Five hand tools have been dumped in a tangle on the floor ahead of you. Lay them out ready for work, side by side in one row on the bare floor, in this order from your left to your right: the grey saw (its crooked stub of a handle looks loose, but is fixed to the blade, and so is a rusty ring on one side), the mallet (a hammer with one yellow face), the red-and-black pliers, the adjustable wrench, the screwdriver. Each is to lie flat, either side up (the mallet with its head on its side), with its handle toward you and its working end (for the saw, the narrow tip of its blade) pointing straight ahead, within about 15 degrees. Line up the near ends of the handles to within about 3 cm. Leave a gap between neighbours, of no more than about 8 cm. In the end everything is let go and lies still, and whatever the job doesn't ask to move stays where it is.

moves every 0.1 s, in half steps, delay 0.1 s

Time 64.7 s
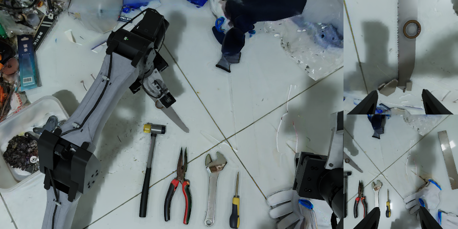C576 R564650270508587549598501482057 L485709325501599515421510440065

L501556474477504513500
L513556492483506510500
L517542512498504504500
L519528526508504499500
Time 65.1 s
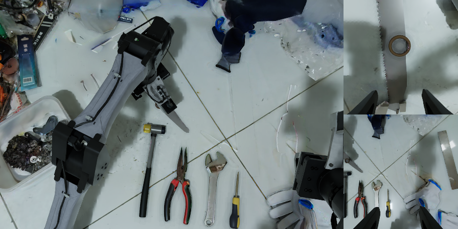C576 R564650270508587549598501482057 L485719321495600503420498440065

L510520519510502497500
L508524519510502497500
L503524510506502499500
L503514508504502500500
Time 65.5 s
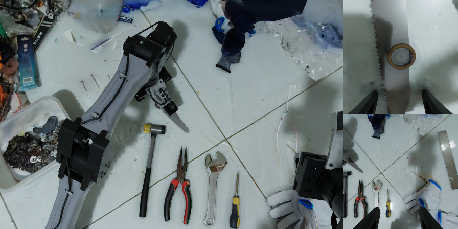C576 R564650270508587549598501482057 L486724321494600502419496441065

L501514508
L503512510
L503512510
L501512510
L503512510
L503512510
L503512510
L503512510
L503512510504500500460
